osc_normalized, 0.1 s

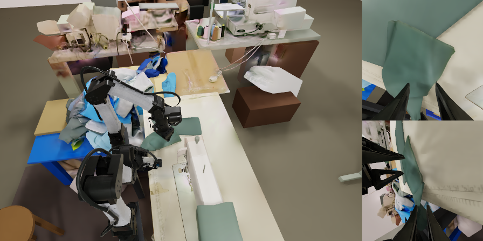R 133 113 34, 50 67 -55, -24 -51 -83, 15. L 245 176 43, 8 5 -100, 53 -85 0, 46. Camera 146 -442 875, 20 64 -75, 96 -29 0

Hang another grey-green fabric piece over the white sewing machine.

[0.000, 0.000, 0.000, -0.004, 0.001, -0.001, 1.00, -0.028, 0.002, -0.038, -0.005, 0.000, 0.012, 0.01]
